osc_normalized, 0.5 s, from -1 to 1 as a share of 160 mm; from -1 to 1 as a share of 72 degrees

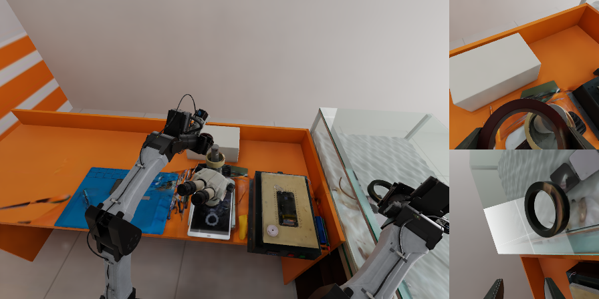R 312 -549 347, 69 -48 -54, -45 31 -84, 36. L 521 62 317, 70 -39 -60, -48 -88 2, 73. Camera -42 -39 875, 68 2 -73, 7 -100 3

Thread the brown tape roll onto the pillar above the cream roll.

[0.000, 0.000, 0.000, 0.000, 0.000, 0.000, 0.22, 0.027, -0.138, -0.026, -0.002, -0.001, -0.033, 0.04]
